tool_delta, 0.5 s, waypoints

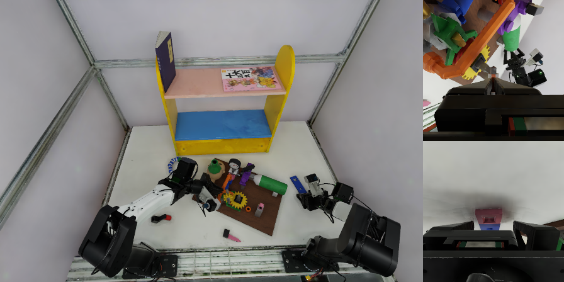R 423 859 396, -22 71 67, -96 -2 -29, 61. L 23 734 359, 87 48 9, 39 -80 45, 4. Camera 877, -1 76 65, 100 2 0

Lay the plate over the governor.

R500495506503500499501 L500500500500500500496
